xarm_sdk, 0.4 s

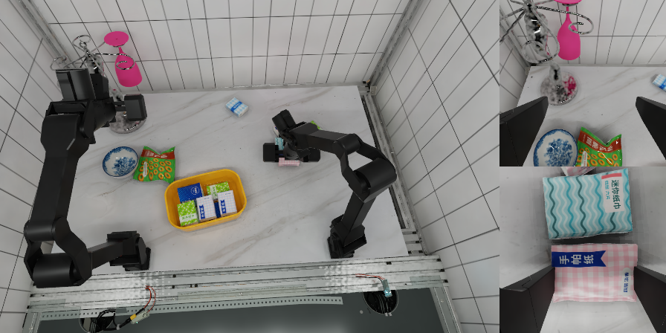R 319 -184 20, 29 -2 -96, -6 -100 0, 65. L 351 306 306, 79 1 -62, 1 -100 -1, 86. Camera -169 -16 893, 47 -3 -88, -6 -100 0
right.set_servo_cartesian([319.4, -184.4, 20.2, 180.0, -16.6, -3.3])
right.set_gripper_position(641)
left.set_servo_cartesian([350.5, 306.0, 306.0, -179.2, -52.0, 0.0])
left.set_gripper_position(850)

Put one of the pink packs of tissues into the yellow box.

right.set_servo_cartesian([310.8, -165.8, 68.6, 180.3, -16.6, -2.4])
right.set_gripper_position(585)
left.set_servo_cartesian([350.4, 306.0, 306.2, -179.1, -52.0, -0.1])
